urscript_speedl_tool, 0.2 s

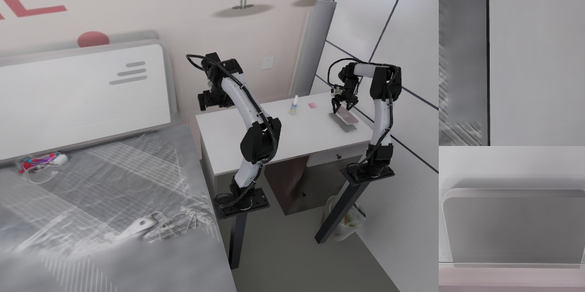R 687 817 1087, 2 100 -10, 97 0 26, 79. L -17 570 779, -11 88 46, 96 -2 26, 91. Camera 1061, 0 71 70, 100 0 0

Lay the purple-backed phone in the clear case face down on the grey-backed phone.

speedl(in_tool([-0.002, 0.001, 0.005, 0.00, 0.00, 0.00]), a=5) # right
rq_move(149) # right
speedl(in_tool([0.000, 0.000, 0.000, -0.01, 0.01, 0.01]), a=5) # left
rq_move(1) # left
